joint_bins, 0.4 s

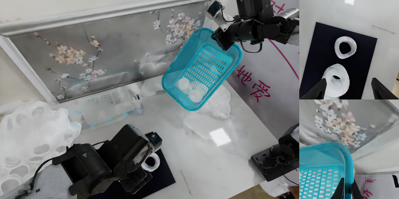R joints 16 86 79 -31 12 -20, 435 -316 276, 80 1 -60, 31 -87 39, 12. L joints -67 82 58 -43 3 5, 121 101 124, 11 -38 -92, -96 -29 0, 73. Camera -12 114 655, 54 -20 -82, -35 -94 0

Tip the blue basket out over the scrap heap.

103 113 116 135 116 93 0 128 128 128 128 128 128 197
